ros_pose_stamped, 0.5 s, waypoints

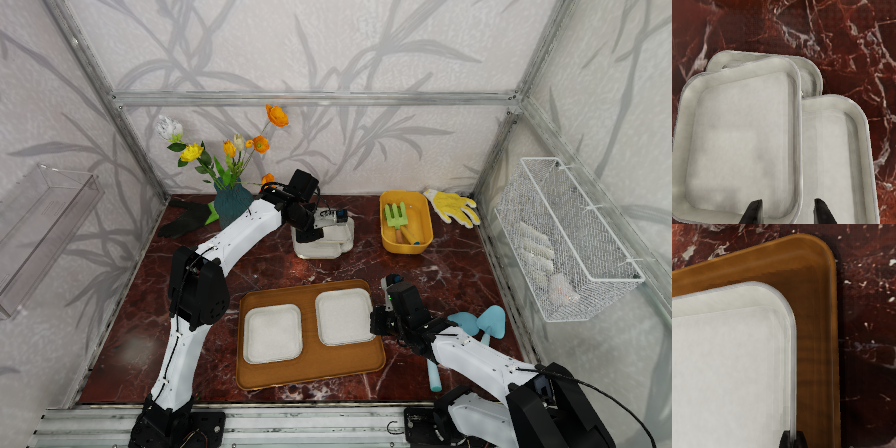R 246 -152 51, 51 41 -76, 11 -90 -41, 3. L 470 -6 135, 34 -38 -86, -94 -9 -33, 26. Camera -123 -43 864, 65 -1 -76, -1 -100 0
right_pose: {position: {x: 0.2463, y: -0.1519, z: 0.0510}, orientation: {x: -0.938, y: 0.003, z: -0.270, w: 0.219}}
right_gripper: {position: 0.0028}
left_pose: {position: {x: 0.4700, y: -0.0062, z: 0.1349}, orientation: {x: 0.689, y: -0.675, z: 0.264, w: 0.017}}
left_gripper: {position: 0.0264}

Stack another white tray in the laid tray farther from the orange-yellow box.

right_pose: {position: {x: 0.2440, y: -0.1507, z: 0.0516}, orientation: {x: -0.934, y: 0.005, z: -0.275, w: 0.229}}
right_gripper: {position: 0.0000}
left_pose: {position: {x: 0.4704, y: -0.0092, z: 0.1201}, orientation: {x: 0.690, y: -0.677, z: 0.257, w: 0.029}}
left_gripper: {position: 0.0268}
